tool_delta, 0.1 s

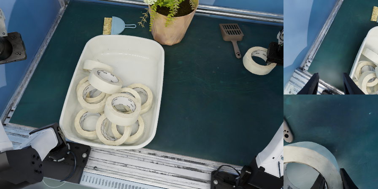R 515 673 510, 8 97 24, 95 0 -32, 22. L -359 464 384, -20 82 54, 96 4 29, 42. Camera 746, 0 88 47, 100 0 0

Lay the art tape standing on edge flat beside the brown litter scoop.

R498500504500500500478 L482504512497488496499
